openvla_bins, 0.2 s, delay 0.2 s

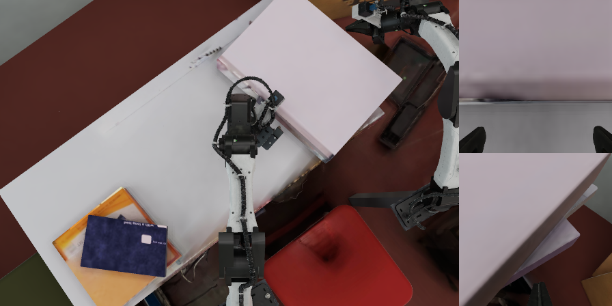R 344 -355 1276, -83 2 56, 6 -99 12, 0. L 93 -98 1219, 42 -35 84, 73 68 -8, 94. Camera 1283, 0 -11 -99

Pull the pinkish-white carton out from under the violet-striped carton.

127 129 129 128 128 128 0 130 128 128 129 128 128 255
